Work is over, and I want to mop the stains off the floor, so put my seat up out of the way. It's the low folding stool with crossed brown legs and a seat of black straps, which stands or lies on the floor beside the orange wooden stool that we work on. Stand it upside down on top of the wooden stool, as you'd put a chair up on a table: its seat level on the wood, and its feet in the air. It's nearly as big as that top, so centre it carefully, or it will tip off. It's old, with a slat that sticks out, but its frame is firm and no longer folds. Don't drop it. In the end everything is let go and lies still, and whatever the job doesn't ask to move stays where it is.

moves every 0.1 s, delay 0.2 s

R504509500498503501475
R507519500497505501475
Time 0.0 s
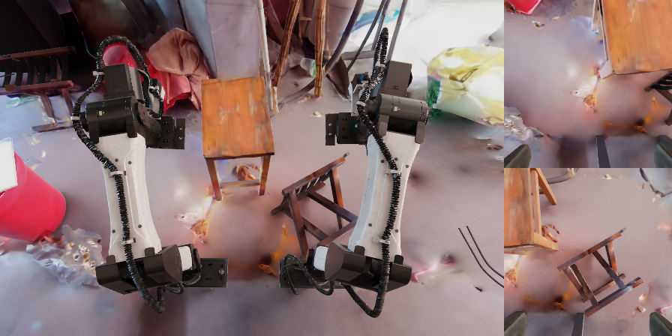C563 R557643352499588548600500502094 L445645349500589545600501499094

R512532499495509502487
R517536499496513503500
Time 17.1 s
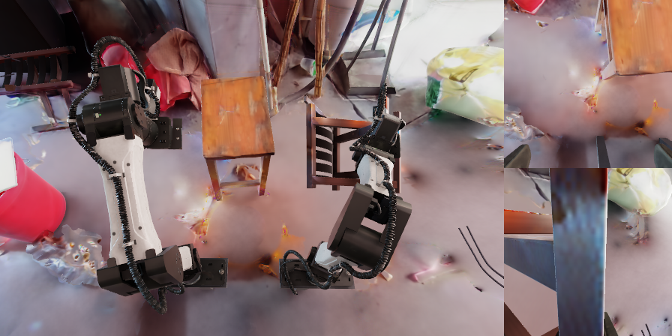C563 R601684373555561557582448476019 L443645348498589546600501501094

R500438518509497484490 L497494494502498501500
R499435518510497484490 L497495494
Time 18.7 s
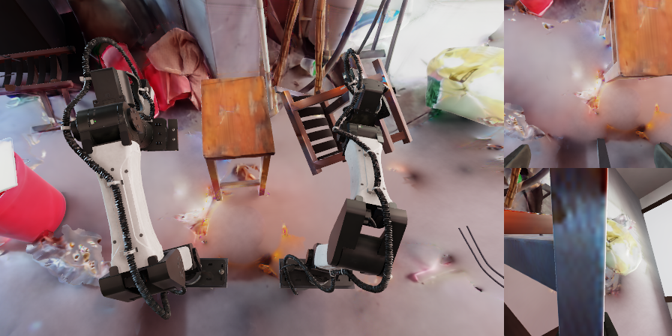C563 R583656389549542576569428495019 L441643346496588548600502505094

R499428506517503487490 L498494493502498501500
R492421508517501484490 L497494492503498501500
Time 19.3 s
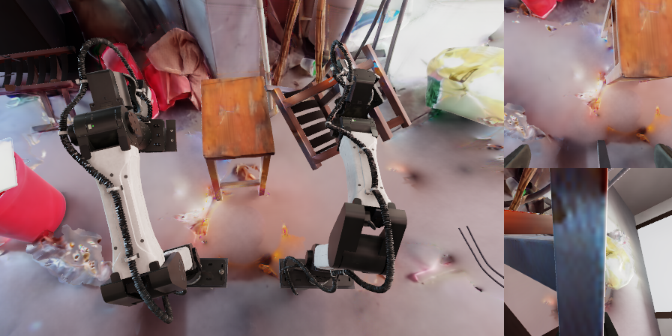C563 R576648393546537581565424499019 L441641345495586550600502507094

R492425507518501486490 L498497495501499500500
R483421509519500485490 L498497494501498501500
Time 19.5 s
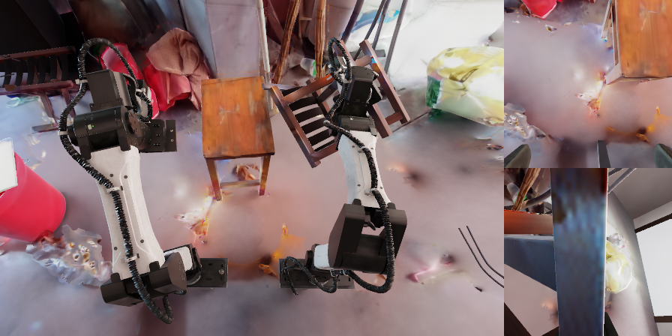C563 R575646393545536582563422499019 L441641345495586550600502507094

R487425507519501486490 L499497495
R484423509519500486490 L499496495
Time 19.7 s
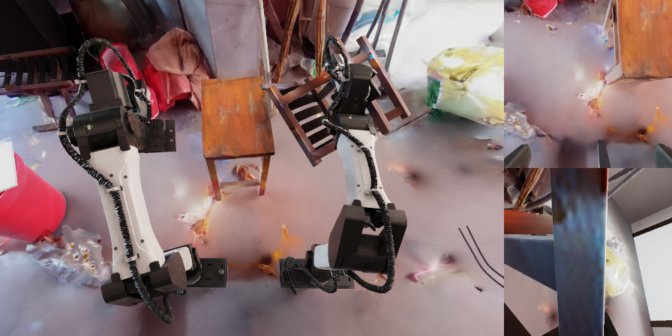C563 R571643395543534583560420501019 L440641345494586550600502508094

R495431506519503489490 L500498496
R491429507519502487490 L499497495501499500500
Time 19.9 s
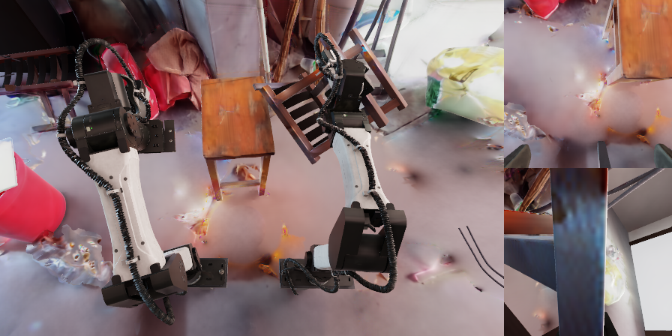C563 R566640396540532586558419503019 L440641345494586551600503508094

R484428509519501487490 L498497494
R476425510519500485490 L497496494502498500500
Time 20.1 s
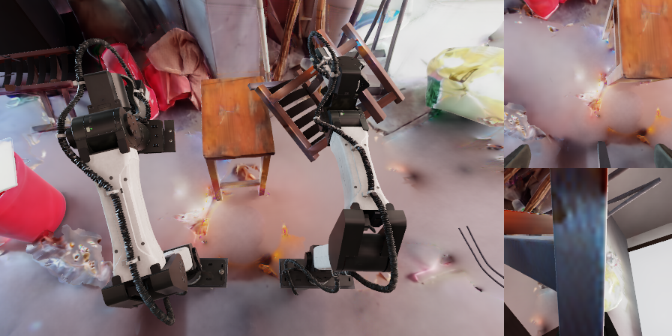C563 R563638397538530588556417504019 L440641344494586551600503508094

R484430510519501488490 L499497495
R496438508518504491490 L501498496
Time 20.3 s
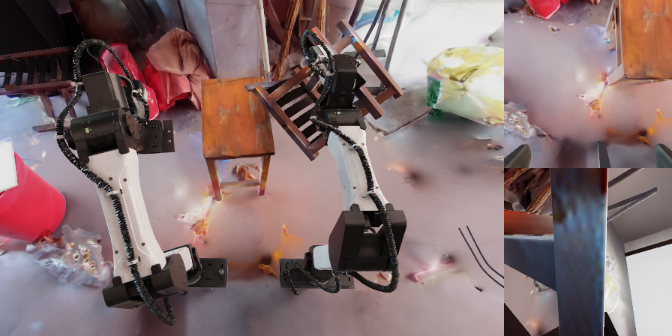C563 R558634398536527589552415505019 L439640344493586551599503510094

R494444509517504491490 L501498496
R486444510516503488490 L500498496501499500500
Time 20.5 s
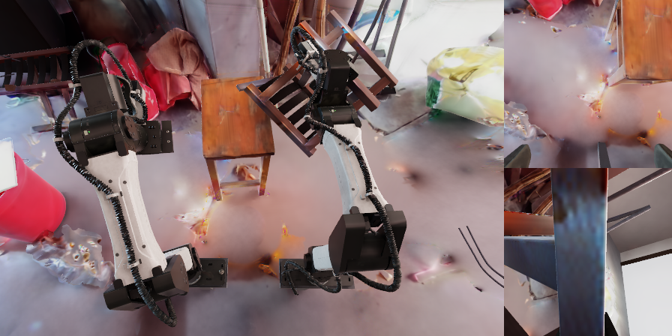C563 R553630398531524592550414505019 L439640343492585552599503510094

R476439511517501487490 L499497495
R481441510518502489490 L499498495
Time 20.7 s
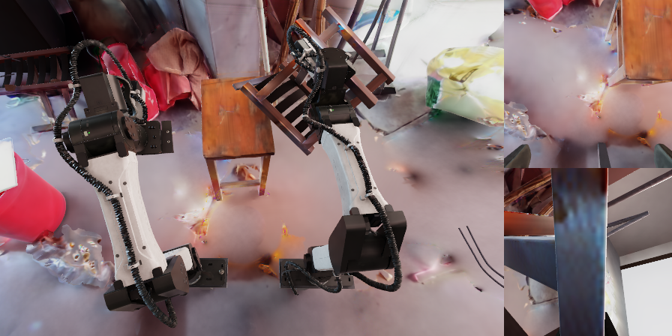C563 R552629399531523592548412506019 L439640343492585552599503510094

R477439508519500490490 L499497495501499501500
R476438507519500490490 L500497495
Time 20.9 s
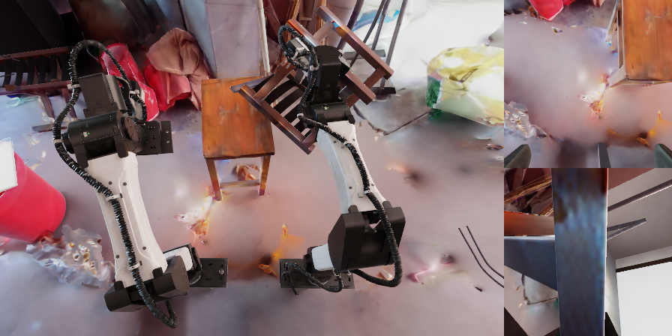C563 R545627400528522594544410508019 L438639343491585552599503511094

R472435507519500489490 L499497495501499501500
R482437506519503491490 L499497495
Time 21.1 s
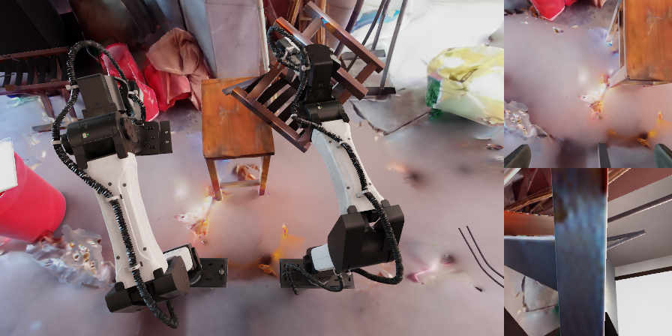C563 R541626400525521595542410509019 L438639343491585552599503511094

R480438504520502492490 L498497495501498500500
R478439502520502491490 L498497495
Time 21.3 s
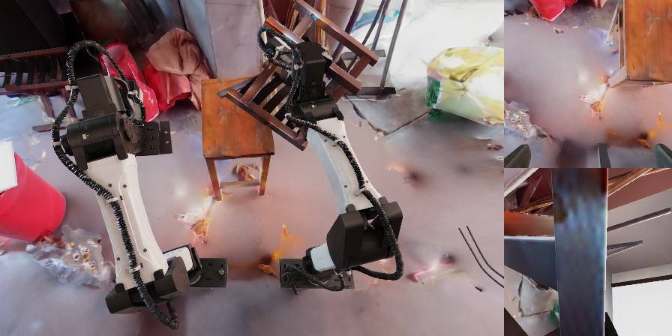C563 R534623401520519596537408511019 L438639342491584553599503512094

R474439502520502490490 L498496494501498501500
R483442503519504492490 L500497495
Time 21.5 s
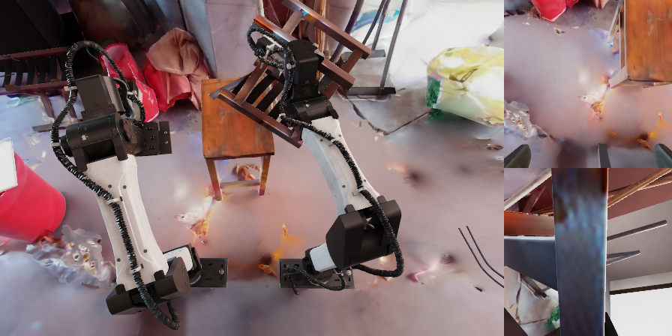C563 R529622400516518597535407511019 L437639342490584553599503513094

R480442502520503493490 L500496494
R478442501520502493490 L499496494502498500500
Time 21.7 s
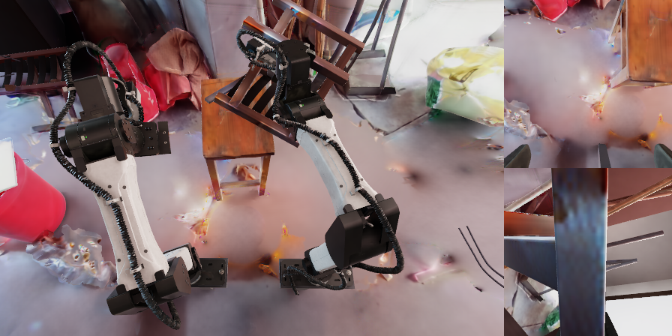C563 R522621400512517598530405513019 L437639342490584553599503513094

R472441501521501492490 L498496494
R481443502520503494490 L498497495
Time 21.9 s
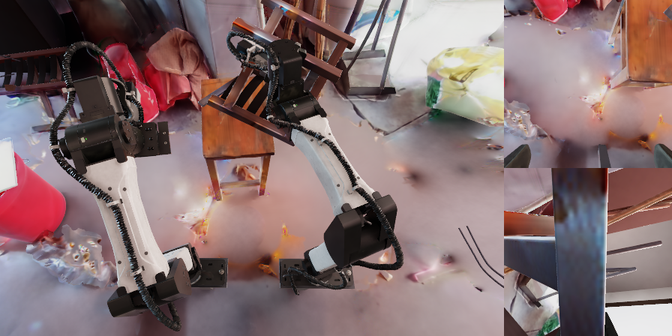C563 R519620400510516598528405513019 L437638342490584554599504513094

R478447502520503495490 L499497495501499501500
R476450502520503495490 L500497495501499501500
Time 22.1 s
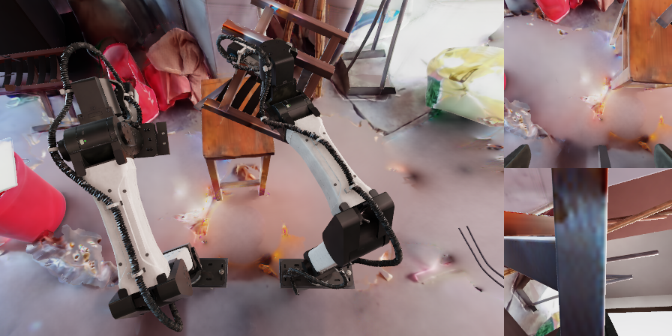C563 R511619400505515599523404514019 L436638341489583554599504515094

R471453502520502493490 L499496495
R481454503519504495490 L499497495
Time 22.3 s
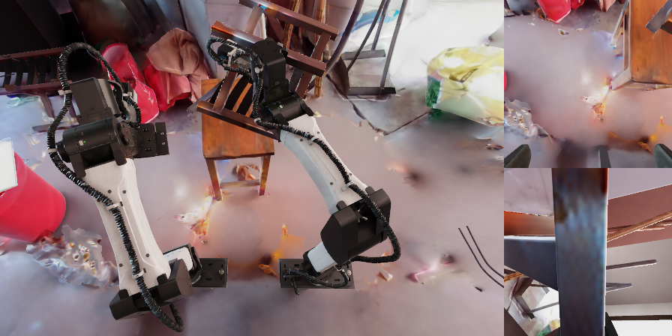C563 R506619399501514599521403513019 L436637341488583554599504515094

R481458504518503495490 L498497495501498500500
R480462505518503495490 L498496495
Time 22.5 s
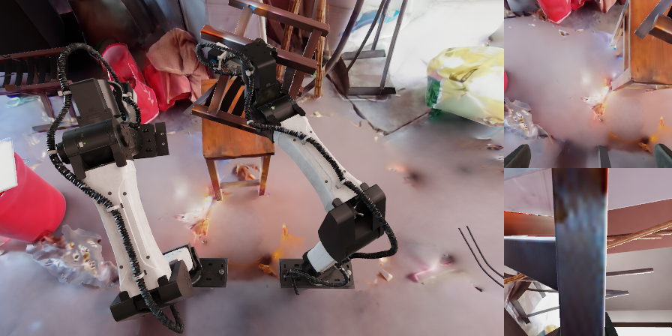C563 R499620399497514599517402514019 L436637340488583555599504516094

R474465506518502494490 L499496494502498501500
R483461506518504496490 L500496495
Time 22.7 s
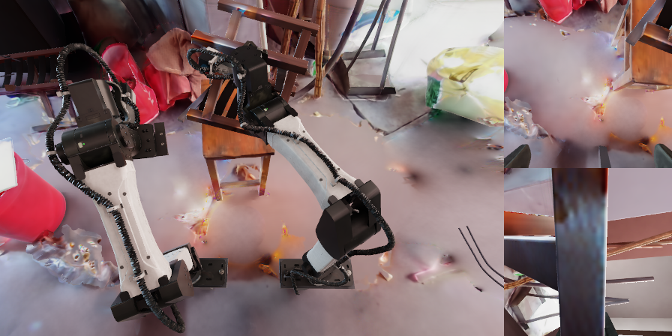C563 R495621399495514599515402515019 L435637340487583555598504517094

R482465505518504496490 L500496494
R485466505518504497490 L499497495
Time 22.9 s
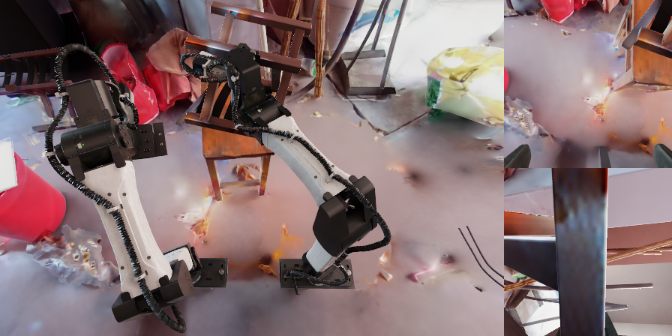C563 R490624399492514599511402515019 L435637340487582555598504517094

R487466506518505497490 L498498496501498500500
R489467507518505497490 L499498496
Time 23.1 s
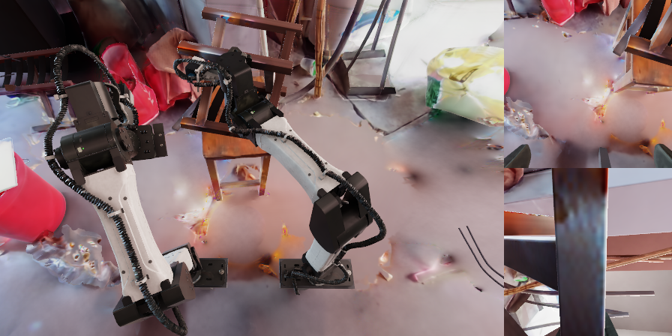C563 R486626399489515598509402516019 L435636339486582556598504518094

R495467507517506497490 L500498497
R499469507516507497490 L500497496
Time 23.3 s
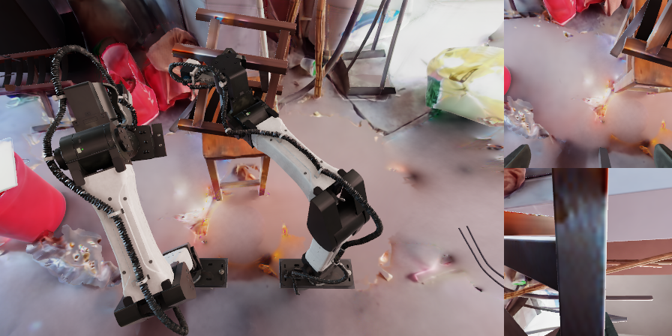C563 R483626399487513598508401515019 L435636339486582556598504519094

R501471507516507497490 L500497496501499501500
R502472507516508497490 L500497496
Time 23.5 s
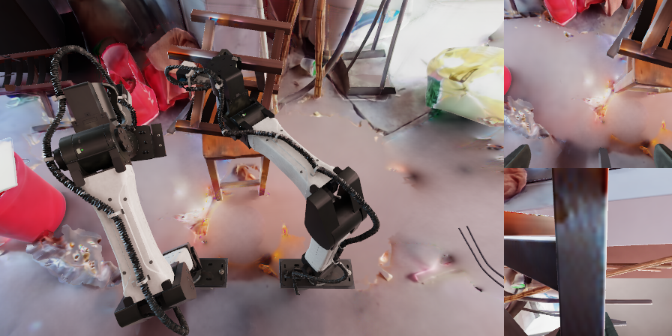C563 R481627399486513598508401514019 L435636339486582556598504519094

R501474506515507497490 L500497496
R500477506515507497490 L499497496501499500500
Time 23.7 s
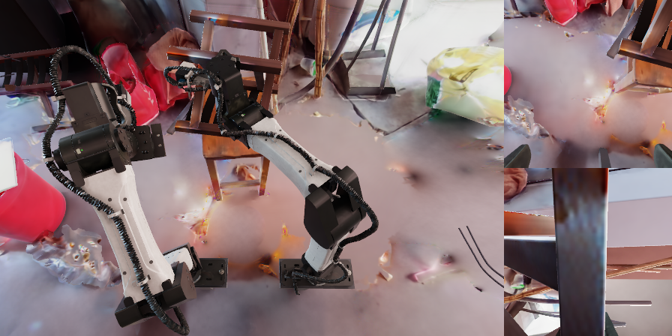C563 R480627399486512598507401514019 L435636338485581556598504519094

R500480505514507497490 L499497496
R500483506513507497490 L499497496501499501500
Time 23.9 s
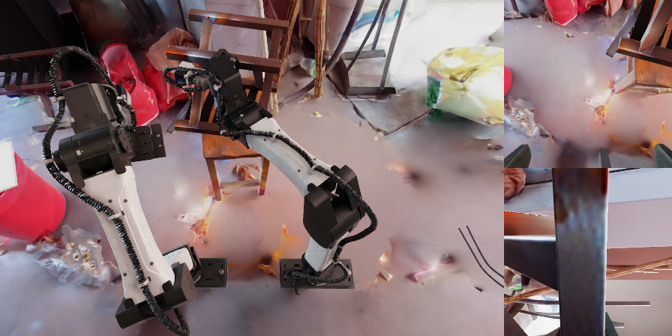C563 R479627399485512598507401513019 L434636338485581556598504520094

R502484506513508496490 L501497497
R504484506513508496490 L501497497
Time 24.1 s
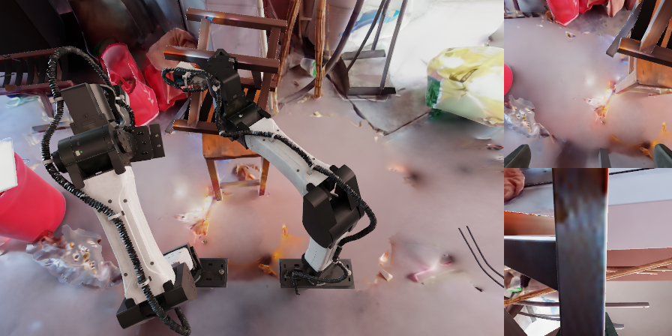C563 R478627399485511598507401512019 L434636338484581556598504520094

R506482507513508496490 L501497497
R507481507512508497490 L501498498
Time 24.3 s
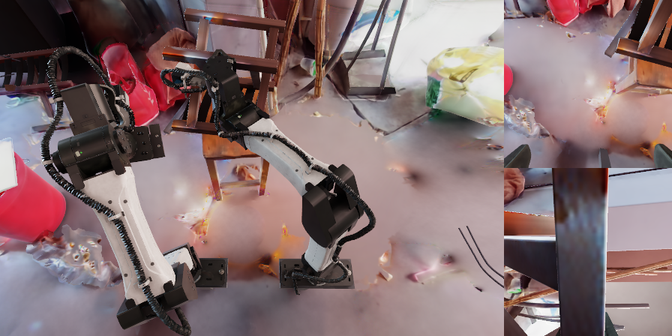C563 R478627399484511598507401512019 L434635338484581556598505521094

R507479507513509497490 L501498498
R507479507513509497490 L501499499
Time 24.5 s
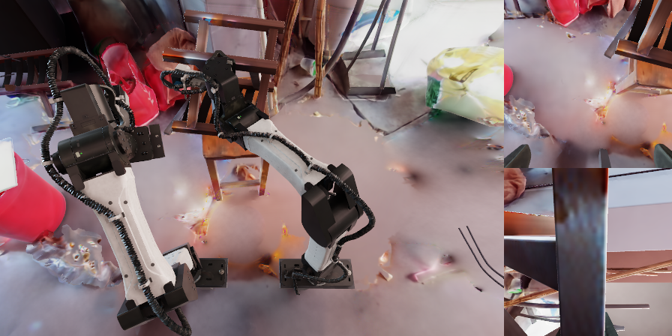C563 R478628399484511598507401512019 L434635338484581557598505521094

R508478506513508497490
R508474504513507499490
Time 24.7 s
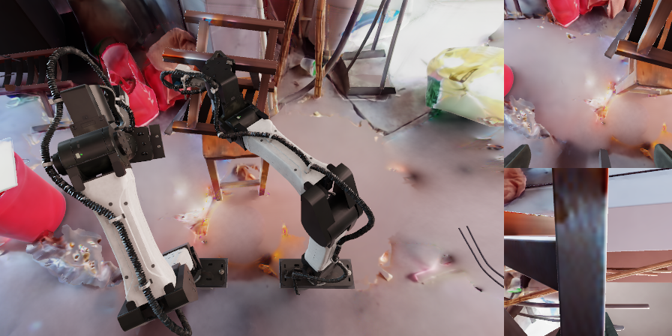C563 R478629400486511598505401512019 L434635337484581557598505521094

R507469502513505501490
R506467500513504504490
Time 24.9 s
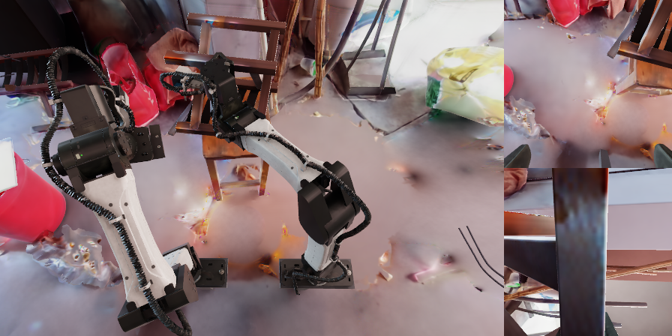C563 R478631401489512599501401512019 L434635337484581557598505521094

R503467500513502506490
R500467500512500508490
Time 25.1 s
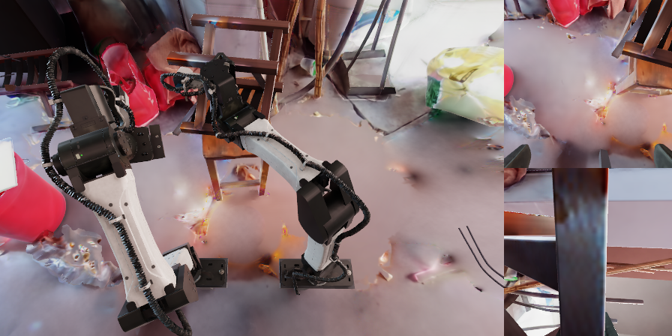C563 R479631401492512599498401512019 L434635337484581557598505521094

R498468499512499509490
R498468499512498510490
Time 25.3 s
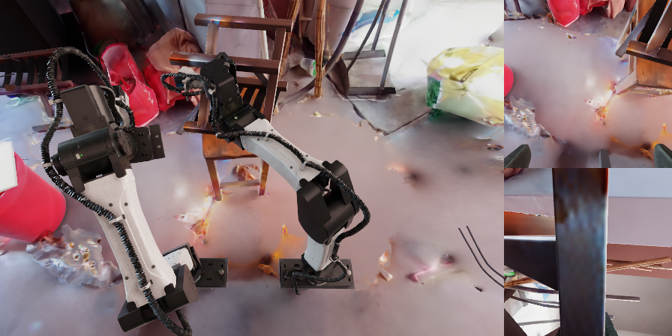C563 R480631401493511599496401511019 L434635337484581557598505521094

R498468499512498510490
R498469499511498510490
